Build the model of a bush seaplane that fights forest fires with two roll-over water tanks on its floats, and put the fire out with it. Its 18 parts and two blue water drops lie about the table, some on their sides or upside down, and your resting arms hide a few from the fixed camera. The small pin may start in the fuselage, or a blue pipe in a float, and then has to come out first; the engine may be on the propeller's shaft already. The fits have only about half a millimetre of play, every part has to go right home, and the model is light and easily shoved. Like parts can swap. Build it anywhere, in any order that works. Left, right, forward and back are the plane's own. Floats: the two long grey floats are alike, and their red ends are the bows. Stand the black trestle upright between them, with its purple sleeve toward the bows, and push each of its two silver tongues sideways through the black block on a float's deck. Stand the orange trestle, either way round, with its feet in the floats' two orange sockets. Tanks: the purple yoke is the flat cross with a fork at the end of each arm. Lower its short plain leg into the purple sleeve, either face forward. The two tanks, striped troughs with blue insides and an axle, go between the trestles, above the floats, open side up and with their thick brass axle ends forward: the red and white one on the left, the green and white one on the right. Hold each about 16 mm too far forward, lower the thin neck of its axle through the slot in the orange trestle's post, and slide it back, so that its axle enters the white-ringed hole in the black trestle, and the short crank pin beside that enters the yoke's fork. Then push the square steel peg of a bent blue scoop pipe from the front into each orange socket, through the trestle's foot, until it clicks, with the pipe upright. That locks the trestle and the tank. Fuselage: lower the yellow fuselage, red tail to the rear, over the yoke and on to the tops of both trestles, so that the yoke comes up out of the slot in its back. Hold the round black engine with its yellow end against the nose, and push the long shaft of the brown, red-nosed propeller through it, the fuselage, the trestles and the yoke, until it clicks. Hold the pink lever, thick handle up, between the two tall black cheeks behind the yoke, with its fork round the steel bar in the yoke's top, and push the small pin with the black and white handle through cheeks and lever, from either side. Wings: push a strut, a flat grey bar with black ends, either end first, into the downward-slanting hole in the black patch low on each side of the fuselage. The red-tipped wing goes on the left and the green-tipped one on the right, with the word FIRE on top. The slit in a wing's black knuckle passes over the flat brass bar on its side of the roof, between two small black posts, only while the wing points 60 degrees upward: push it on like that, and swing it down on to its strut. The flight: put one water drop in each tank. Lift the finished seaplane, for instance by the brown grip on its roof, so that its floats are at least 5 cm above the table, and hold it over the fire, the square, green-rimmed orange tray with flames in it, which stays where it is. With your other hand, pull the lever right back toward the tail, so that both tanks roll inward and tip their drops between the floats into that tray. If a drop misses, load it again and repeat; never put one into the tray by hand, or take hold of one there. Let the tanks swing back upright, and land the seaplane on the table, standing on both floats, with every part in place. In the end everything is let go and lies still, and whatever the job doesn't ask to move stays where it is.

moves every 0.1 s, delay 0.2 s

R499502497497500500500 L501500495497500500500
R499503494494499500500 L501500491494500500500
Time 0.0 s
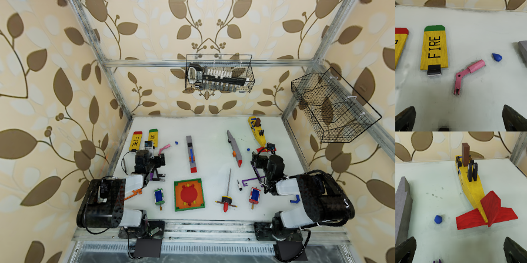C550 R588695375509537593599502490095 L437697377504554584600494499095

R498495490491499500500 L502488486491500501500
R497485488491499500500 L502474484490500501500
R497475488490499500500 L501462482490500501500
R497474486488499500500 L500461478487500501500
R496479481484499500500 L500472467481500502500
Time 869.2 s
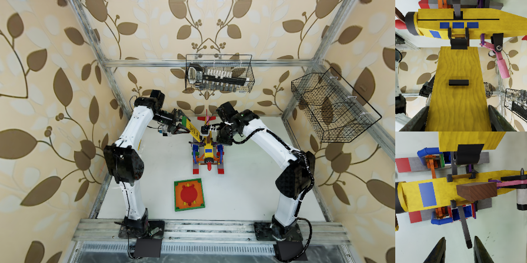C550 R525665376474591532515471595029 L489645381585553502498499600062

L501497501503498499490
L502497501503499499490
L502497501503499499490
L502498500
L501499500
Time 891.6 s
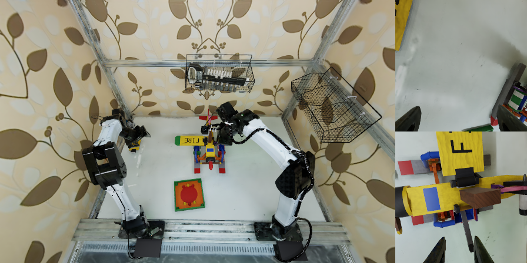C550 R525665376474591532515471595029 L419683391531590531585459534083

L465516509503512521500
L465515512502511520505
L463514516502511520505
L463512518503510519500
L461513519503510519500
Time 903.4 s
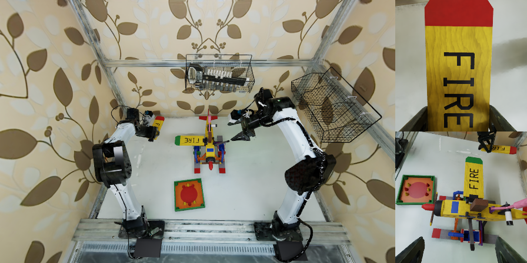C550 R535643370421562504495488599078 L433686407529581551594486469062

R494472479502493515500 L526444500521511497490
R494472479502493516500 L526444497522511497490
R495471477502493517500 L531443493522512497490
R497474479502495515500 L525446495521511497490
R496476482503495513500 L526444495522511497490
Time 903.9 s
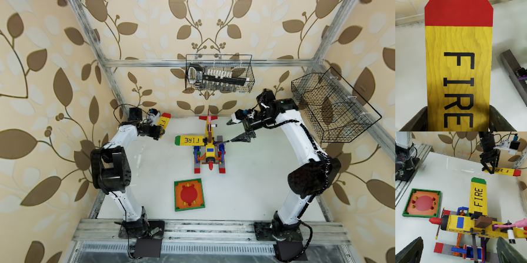C550 R533636365413549499490485598079 L444677403540573555589484457062

R494479485503496512500 L526446491522512496490
R493481486503496511500 L530445486522513496490
R494484488502497509500 L523447491521511497490
R493485490501497507500 L524446489522511496490
R491489490500498506500 L524447486522512495490
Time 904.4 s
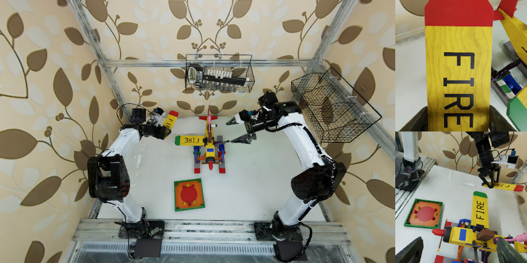C550 R531632361408540497488481597079 L456669398551565556581484444062

R489492490499498505500 L529446479522513495490
R492492491499499504500 L523449485521511496490
R494490492500499504500 L522448483522512496490
R496491492500499504500 L522449480522512495490
R496493491499499503500 L526449474523514494490
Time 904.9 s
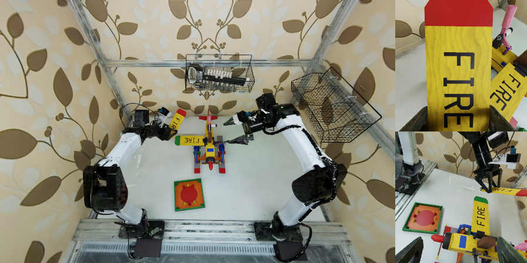C550 R528631360407537496487479597079 L466660391562556555572486432062

R497493491499499503500 L520452480521511495490
R498492492499499503500 L520451479522512495490
R499492492499499503500 L520451476523512495490
R500491492 L522452470523514494490
R500492492 L529453467525517493490
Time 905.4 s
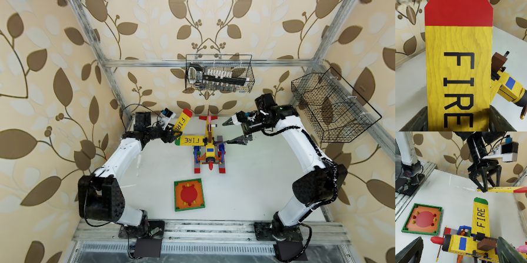C550 R527631360407537496487479597079 L475653383573546551562490422062

R500492492 L532455468527518492490
R500492492 L527461473525515492490
R500492492 L529468476525515491490
R500492492 L531471479526516490490
R500492492 L527471482524514491490
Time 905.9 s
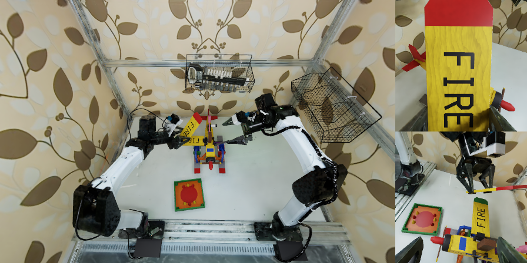C550 R527631359407537496487479597079 L487649372585534541545496411062

R500494494 L528472483524514490490
R500497496 L526474485523513490490
R500500498 L525480486521513491490
L522482487519511492490
L517479489518509492490
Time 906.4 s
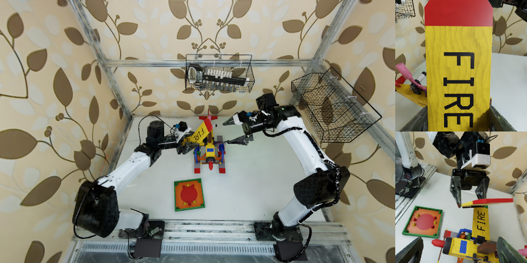C550 R527629358406535495487478597079 L500650365594522527527506404062

L513478490517507492490
L510478492515506492490
L507479493514505493490
L505480494513504494490
L504480494512504494490
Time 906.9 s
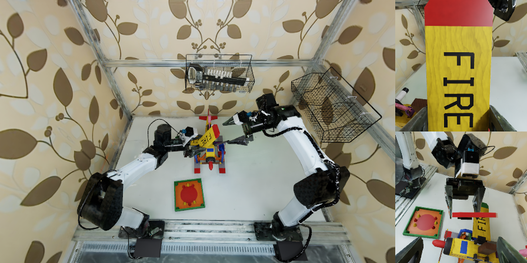C550 R527629358406534495487479597079 L507651362597517520518511402062

L503481494512503494490
L503483494511503495490
L503483494510502495490
L501482496510502495490
L498481497510501495490
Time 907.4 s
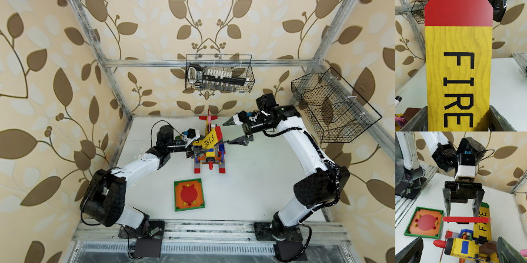C550 R527629357406534494487480597079 L510651360598514515513514402062

L497481498509500496490
L496481498509500496490
L496481498509500496490
L496481498509499496490
L496481498509499496490
L496481498509499496490
L496481498509499496490
L496481498509499496490
L496481499509499496490
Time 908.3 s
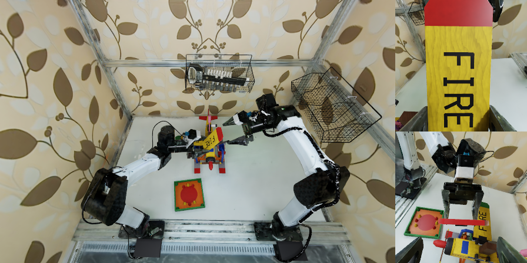C550 R527629357406534494487480597079 L510652360598513514512515402062

L496482499508499497490
L498486499506500498490
L498491499503500499490
L498493500503500499490
L499493500503500499490
